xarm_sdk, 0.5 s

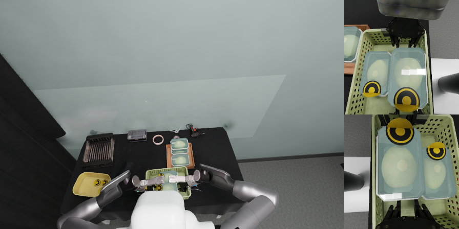R 327 -71 98, 11 52 -85, 99 -4 10, 25. L 323 83 99, 15 -50 -85, -99 -12 -10, 25. Camera -86 -53 1283, 67 0 -75, -4 -100 -3
right.set_servo_cartesian([326.7, -70.8, 97.8, 173.1, -31.1, 91.3])
right.set_gripper_position(305)
left.set_servo_cartesian([322.9, 82.6, 98.9, -173.0, -30.9, -86.6])
left.set_gripper_position(308)

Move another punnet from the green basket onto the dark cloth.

right.set_servo_cartesian([378.3, -23.0, 157.8, 171.7, -31.5, 91.8])
right.set_gripper_position(315)
left.set_servo_cartesian([376.1, 120.1, 158.0, -171.7, -31.9, -88.2])
left.set_gripper_position(315)
